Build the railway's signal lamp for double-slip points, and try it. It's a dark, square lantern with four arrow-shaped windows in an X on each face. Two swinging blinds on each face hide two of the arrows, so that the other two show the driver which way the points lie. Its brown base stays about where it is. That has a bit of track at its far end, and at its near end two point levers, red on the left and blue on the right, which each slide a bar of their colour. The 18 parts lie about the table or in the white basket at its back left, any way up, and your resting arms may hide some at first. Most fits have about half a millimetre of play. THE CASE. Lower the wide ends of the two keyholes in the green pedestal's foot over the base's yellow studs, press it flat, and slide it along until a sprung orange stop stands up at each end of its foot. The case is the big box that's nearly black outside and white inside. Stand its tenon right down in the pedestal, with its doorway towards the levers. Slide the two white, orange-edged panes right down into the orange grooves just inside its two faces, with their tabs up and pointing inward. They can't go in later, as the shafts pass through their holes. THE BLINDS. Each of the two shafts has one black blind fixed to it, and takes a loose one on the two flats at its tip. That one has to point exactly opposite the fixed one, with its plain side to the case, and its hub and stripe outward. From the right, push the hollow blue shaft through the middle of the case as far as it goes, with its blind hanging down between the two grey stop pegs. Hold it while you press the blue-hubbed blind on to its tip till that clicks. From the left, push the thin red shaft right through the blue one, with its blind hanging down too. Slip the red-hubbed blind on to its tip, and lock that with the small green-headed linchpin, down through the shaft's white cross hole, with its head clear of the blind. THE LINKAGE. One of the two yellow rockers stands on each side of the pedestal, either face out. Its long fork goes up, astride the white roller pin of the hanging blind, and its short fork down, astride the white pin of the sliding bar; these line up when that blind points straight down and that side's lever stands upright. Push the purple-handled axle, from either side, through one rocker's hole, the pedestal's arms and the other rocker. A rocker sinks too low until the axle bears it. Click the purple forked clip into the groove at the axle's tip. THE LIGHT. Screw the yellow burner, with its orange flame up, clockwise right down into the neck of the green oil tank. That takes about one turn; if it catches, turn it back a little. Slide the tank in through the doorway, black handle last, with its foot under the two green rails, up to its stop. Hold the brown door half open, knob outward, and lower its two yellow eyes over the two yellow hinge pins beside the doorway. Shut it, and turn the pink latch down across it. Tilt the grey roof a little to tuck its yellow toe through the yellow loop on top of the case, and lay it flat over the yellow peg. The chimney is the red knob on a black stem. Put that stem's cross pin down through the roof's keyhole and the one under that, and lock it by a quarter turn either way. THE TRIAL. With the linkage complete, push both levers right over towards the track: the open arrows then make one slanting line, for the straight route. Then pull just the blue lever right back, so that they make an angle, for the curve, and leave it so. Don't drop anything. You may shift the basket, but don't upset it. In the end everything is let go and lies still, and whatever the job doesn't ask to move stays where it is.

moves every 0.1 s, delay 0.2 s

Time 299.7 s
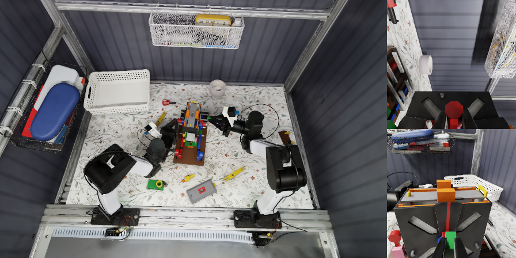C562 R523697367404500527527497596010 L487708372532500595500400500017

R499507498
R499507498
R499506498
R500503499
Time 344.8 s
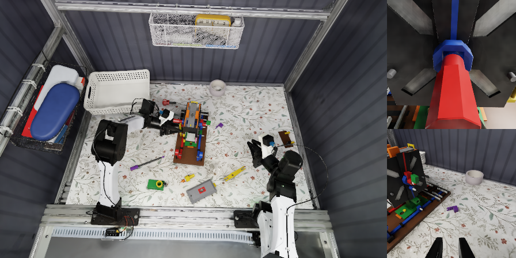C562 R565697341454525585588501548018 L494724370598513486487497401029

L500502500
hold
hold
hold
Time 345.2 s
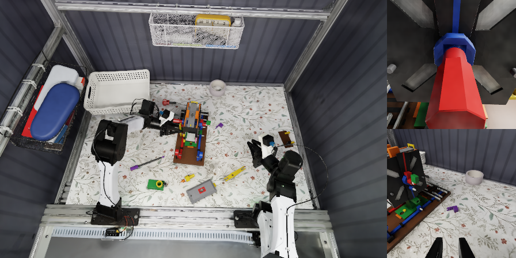C562 R565697341454525585588501548018 L493725371598515487487497401029

hold
L486498500
L471496501
L464495497495498502500
L465499489489497503500
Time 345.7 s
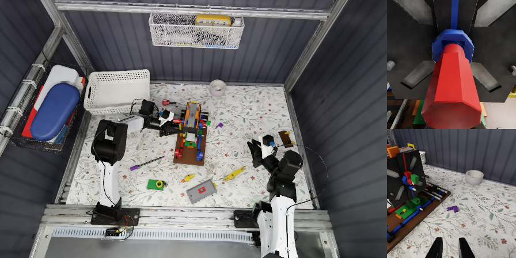C562 R565697341454525585588501548018 L491724371598516488488498401029

L476509477479496505500
L486508476475496507500
L489504479474494508500
L490498484474493509500
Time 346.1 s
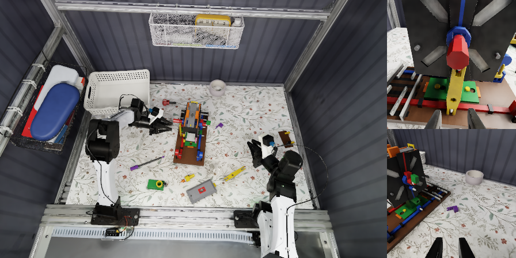C562 R565697341454525585588501548018 L480725369598520492495483402029

L488497487474491509506
L487499489473490509506
L487502488472489509500
L488502488472489509500
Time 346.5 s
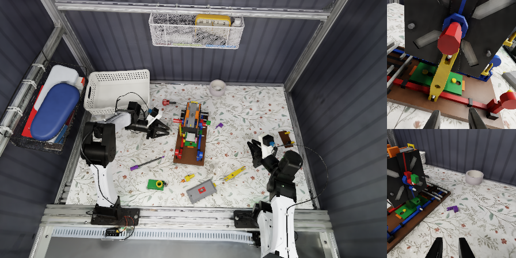C562 R565697341454525585588501548018 L477724366596527494504465406034

L488502488472488509500
L487501489473488509500
L487502488473487508500
L487502488473487508500
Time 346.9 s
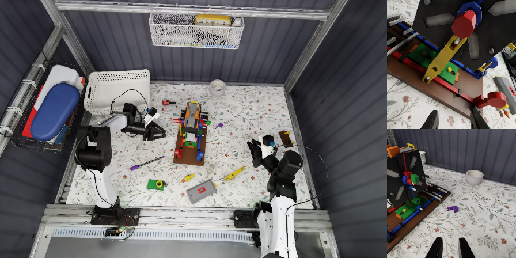C562 R565697341454525585588501548018 L472724362593536498520442421034

L488503487473486508500
L488503488474486508500
L488503487474485507500
L487503488474484507500
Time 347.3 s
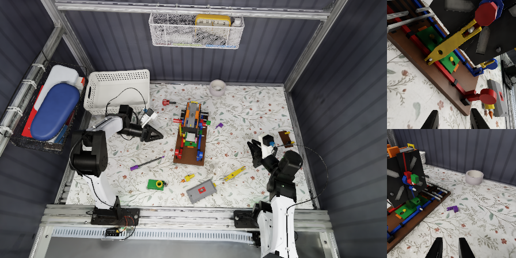C562 R565697341454525585588501548018 L469724359590543501534430437034

L487503487474484507500
L488502488474484507500
L488503487475483507500
L488504486475483507500
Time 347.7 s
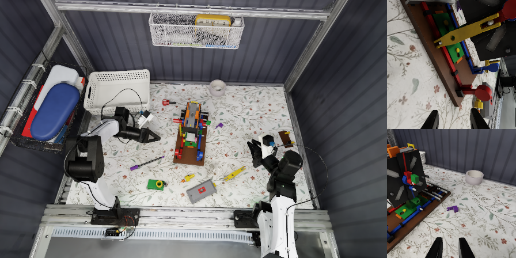C562 R565697341454525585588501548018 L465725356586550504548421461034

L487504485475482506500
L487504487475482506500
L487504487475481506500
L487504486476481506500
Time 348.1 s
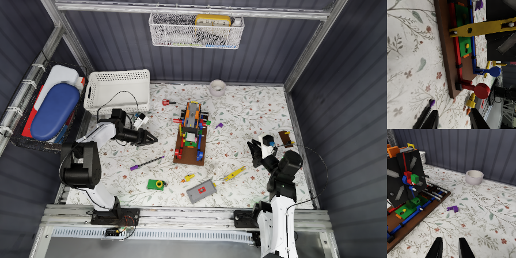C562 R565697341454525585588501548018 L461725352581558507559420490034

L487504485476481506500
L487504485476480506500
L487504486476480505500
L487505485476479505500
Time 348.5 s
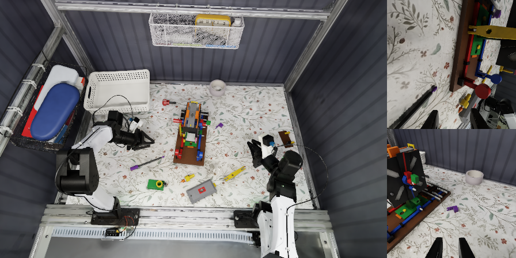C562 R565697341454525585588501548018 L457725349575565509563424517034

L487505485477479505500
L487505484477478506500
L487504485478478506500
L486505485478478505500
